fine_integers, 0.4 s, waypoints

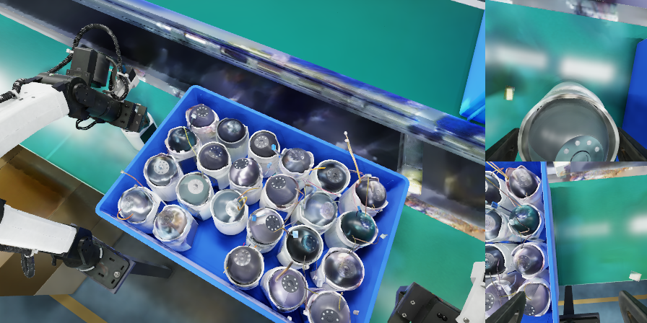R 226 -328 269, 46 -4 -89, -8 -100 0, 91. L 345 411 115, 40 6 -92, 16 -99 0, 92. Camera 117 -60 735, 37 20 -90, 48 -88 0
22614,-32793,26949,30312,-1168,7366,9132,34500,41102,11539,-30361,-2488,-6372,9224

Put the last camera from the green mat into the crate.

22614,-32793,26949,30312,-1166,7352,9112,34029,40912,14520,-30384,-2446,-6387,6624
